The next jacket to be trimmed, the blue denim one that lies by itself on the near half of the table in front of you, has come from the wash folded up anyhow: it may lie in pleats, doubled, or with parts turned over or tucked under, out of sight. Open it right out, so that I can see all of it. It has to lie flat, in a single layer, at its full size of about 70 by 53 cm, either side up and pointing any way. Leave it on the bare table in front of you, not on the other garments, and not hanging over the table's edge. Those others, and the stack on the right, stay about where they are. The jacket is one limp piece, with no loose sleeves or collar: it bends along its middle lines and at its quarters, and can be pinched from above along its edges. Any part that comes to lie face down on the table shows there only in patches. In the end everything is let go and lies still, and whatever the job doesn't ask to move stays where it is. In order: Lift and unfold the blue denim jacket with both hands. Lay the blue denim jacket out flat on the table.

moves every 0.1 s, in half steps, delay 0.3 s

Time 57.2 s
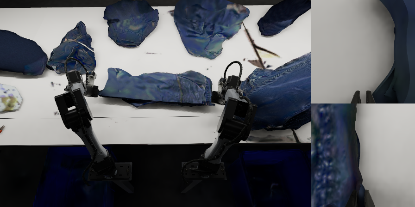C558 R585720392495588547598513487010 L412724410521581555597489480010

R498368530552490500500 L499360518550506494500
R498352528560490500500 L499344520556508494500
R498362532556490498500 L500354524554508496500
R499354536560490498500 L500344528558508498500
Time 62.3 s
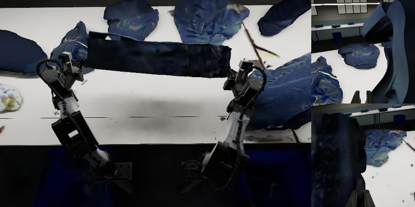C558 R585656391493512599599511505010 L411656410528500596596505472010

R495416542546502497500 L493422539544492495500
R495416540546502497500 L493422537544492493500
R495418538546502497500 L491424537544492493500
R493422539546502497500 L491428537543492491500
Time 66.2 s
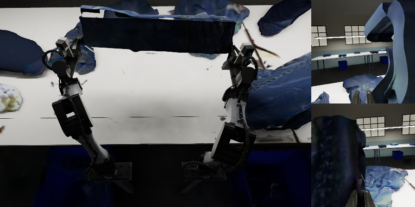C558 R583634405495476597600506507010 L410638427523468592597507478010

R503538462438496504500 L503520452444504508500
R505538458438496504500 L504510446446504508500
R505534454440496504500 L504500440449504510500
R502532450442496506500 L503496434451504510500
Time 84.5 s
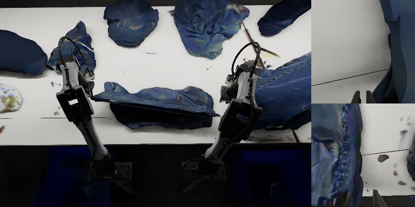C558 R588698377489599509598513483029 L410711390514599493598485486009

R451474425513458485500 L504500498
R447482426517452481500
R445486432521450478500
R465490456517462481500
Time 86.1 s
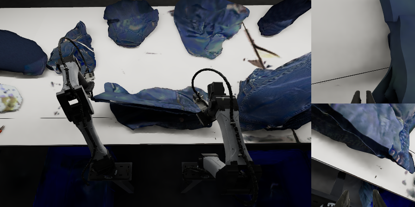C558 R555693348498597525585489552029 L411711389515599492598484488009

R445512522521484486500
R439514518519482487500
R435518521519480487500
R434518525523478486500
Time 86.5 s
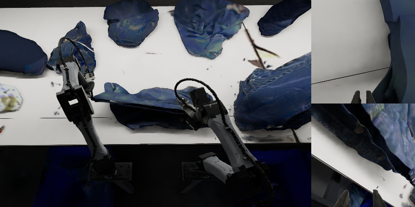C558 R544696347499595530572480566029 L411711389515598492598484488009

R445514522521482488500
R442512524523480488500
R436512529523476488500
R448510524521480490500
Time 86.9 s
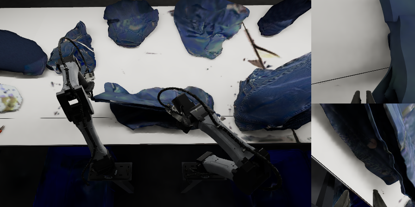C558 R532700347499594535557472577029 L411711389515598492598484488009

R444514524520484493500
R436514527520484493500
R430516525518484493500
R424518527516488497500
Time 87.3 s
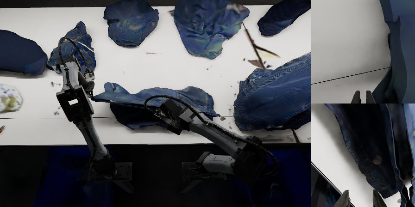C558 R522703348499592539544465582029 L411711389515598492598484488009

R418510534518492501500
R408508537518494503500
R424498533518498505500
R426500533519498507500
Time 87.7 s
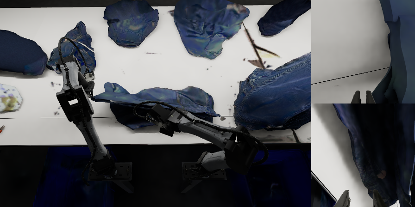C558 R514709348501591540534462586029 L411711389515598492598484488009

R424502535516498505500
R414510536516496503500
R426506531514498503500
R438502526514498505500
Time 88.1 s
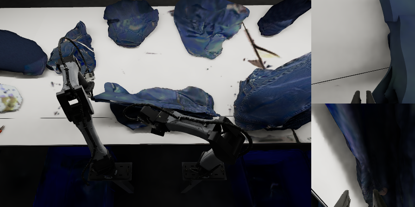C558 R502714351501590543528459587029 L411711389515598492598484488009

R444496526514500505500
R446496524514498505500
R451498521512498503500
R459496519512500503500
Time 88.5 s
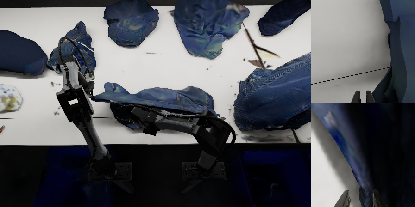C558 R493718353501590544524457587029 L411711389515598492598484488009

R463492519512500503500
R467492516512500503500
R469492514512500503500
R469494514510500503500
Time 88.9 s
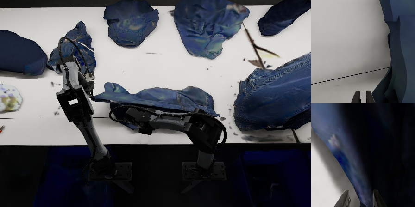C558 R488720355500589545522456587029 L411711389515598492598484488009

R469494516510500503500
R473490514510500503500
R479488512510500503500
R483486509510500503500
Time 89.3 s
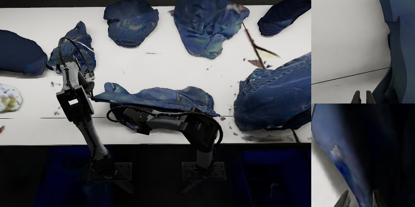C558 R485722355500589546521455587029 L411711389515598492598484488009

R485486511510500503500
R485486511510500501500
R485486511510500501500
R487490509508500501500
R494494506506500502500
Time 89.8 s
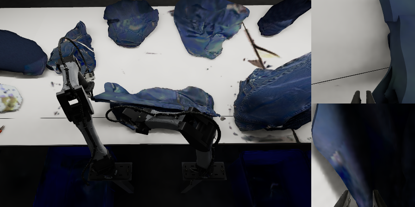C558 R483722356500589546521455587029 L411711389515598492598484488009

R498498504
hold
hold
hold
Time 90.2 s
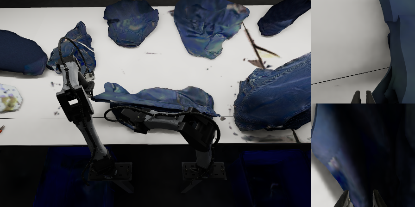C558 R481720357499587549521452585029 L411711389515598492598484488009

hold
R502502498
R502502498
hold
R502502498
hold
hold
hold
R502502498
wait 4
R500506502
R500510506
R501514510
R501518514498502498494
R501520516498502498494
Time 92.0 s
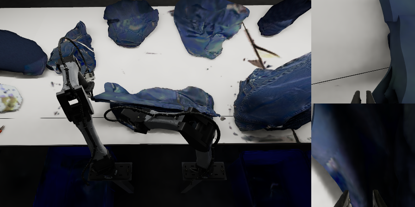C558 R481720357499587550521451585029 L411711389515598492598484488009

R501518518498502498492
R500514522498502502489
R500512524500502502491
R500514522
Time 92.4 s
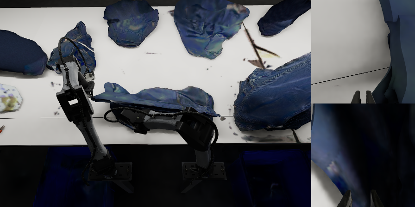C558 R481723358500587550521451585023 L411711389515598492598484488009

R499516520498500500494
R501516520498500500495
R501516520
R499516520498502502495
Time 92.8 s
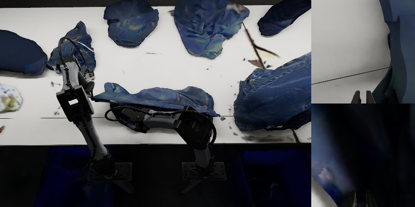C558 R481725360500586550521451585012 L411711389515598492598484488009

R499518518496500502495
R501520516
R501520516
R501522514
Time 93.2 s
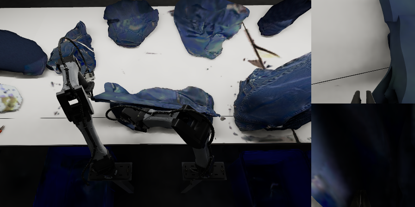C558 R481727362500586550521451584001 L411711389515598492598484488009

R501522512
R503524510
R503524510
R505522508
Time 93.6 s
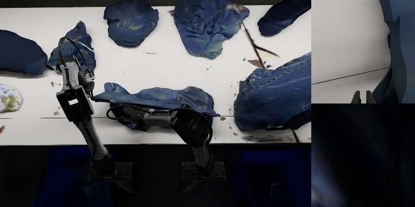C558 R481729364499587550521451585000 L411711389515598492598484488009

R505524508
R505524510
R505526508
R505522508
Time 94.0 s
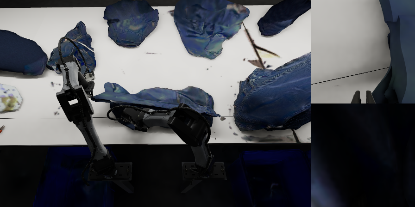C558 R481731364499587550521451585000 L411711389515598492598484488009

R504522506
R500500500500500500500
hold
hold
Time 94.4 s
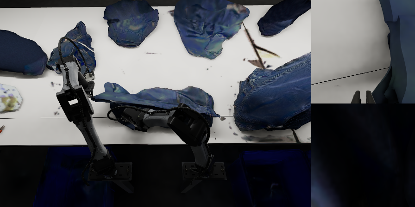C558 R481732365499586551521451585000 L411711389515598492598484487009

R502502504
R502508502 L500498504502500500500
R502514502 L501496508504500500500
R502512502 L502490526508500499500
R502512502 L503486542512500499500
R504514500 L505486564516498499500
R508516497 L508492578518498499500
R510516495 L508498590522498498500
R508514495 L507500598526496498500
R506510494 L506506608530494498500
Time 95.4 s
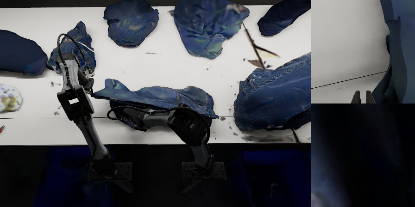C558 R480731366497585552522450584000 L411708393516599496598484486009

R506508494 L506508614532492500500
R506506494 L502510588526492500500
R506506494 L500518580524492500500
R504504496 L497520574522490500500
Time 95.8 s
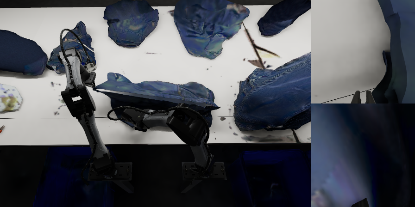C558 R480732366498585552522450584000 L413707406518598506597483482009

R504504496 L498524580524492500500
R504504496 L497524570520492501500
R504504496 L497528564518490501500
R502502498 L494530557514490501500
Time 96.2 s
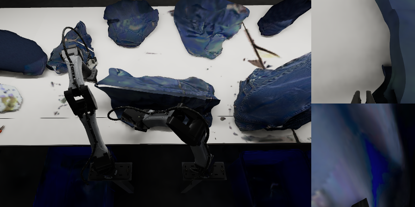C558 R480733366498585552522450584000 L414707413519597512597483481009

R502502498 L494534553512490501500
R502502498 L493536549510492501500
R502502498 L493536547508492501500
L493538543508492501500
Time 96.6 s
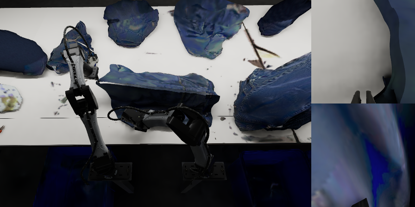C558 R480733365498585552522450584000 L415708420520596521597484480009

L491538541506492502500
L490536533504492502500
L490536527502492502500
L489532521500492504500
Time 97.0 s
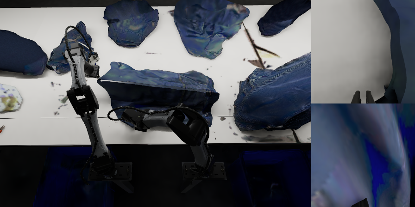C558 R480733365498586552521450584000 L415709424521595525597485479009

L489530519500492504500
L489530517500492504500
L489530517500492504500
L491530513498494504500
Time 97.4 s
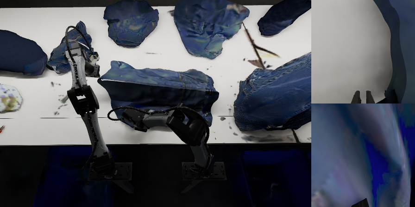C558 R480733365498586552521450584000 L415710426521594527597484479009

L490526507496494504500
L492520501496496502500
L496510494
L497504490
